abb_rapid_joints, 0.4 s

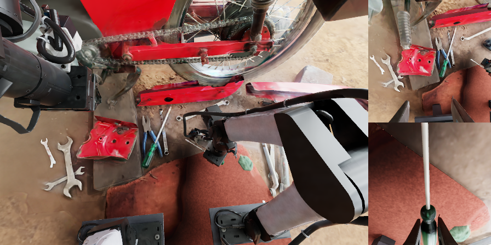R joints 16 104 40 -29 3 -34, 223 -122 78, -4 -5 -100, 77 -64 0, 19. L joints 9 78 93 -83 6 12, 276 208 415, 39 -3 -92, -7 -100 1, 48. Camera 72 43 703, 44 -9 -90, -9 -99 6
T_ROB_R: MoveAbsJ [16.0,104.4,39.9,-29.1,2.6,-33.9], vmax, fine, tool0;
T_ROB_R: g_MoveTo 18.7;
T_ROB_L: MoveAbsJ [8.8,78.0,92.9,-83.1,5.7,11.9], vmax, fine, tool0;
T_ROB_L: g_MoveTo 48.3;

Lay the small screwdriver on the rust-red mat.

T_ROB_R: MoveAbsJ [14.4,99.4,33.5,-26.6,1.8,-20.3], vmax, fine, tool0;
T_ROB_R: g_MoveTo 12.3;
T_ROB_L: MoveAbsJ [2.2,79.0,81.4,-76.3,2.1,9.6], vmax, fine, tool0;
T_ROB_L: g_MoveTo 43.5;
